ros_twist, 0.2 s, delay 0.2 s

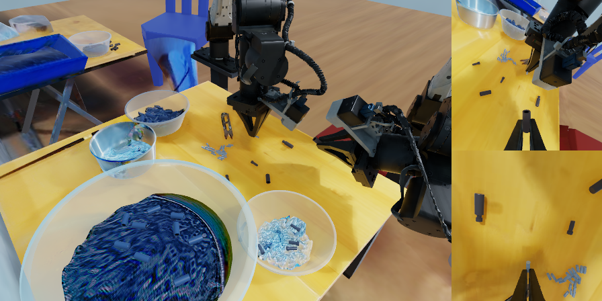R 218 53 39, 4 10 -99, 98 18 6, 2. L 208 213 94, 9 -93 -34, -86 -25 45, 8. Camera 604 390 413, -51 -57 -65, -74 67 1

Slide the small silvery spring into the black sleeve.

right_twist: {linear: {x: 0.014, y: 0.064, z: 0.075}, angular: {x: -0.18, y: -0.72, z: 0.51}}
right_gripper: {position: 0.000}
left_twist: {linear: {x: 0.000, y: 0.000, z: 0.000}, angular: {x: 0.00, y: 0.00, z: 0.00}}
left_gripper: {position: 0.000}
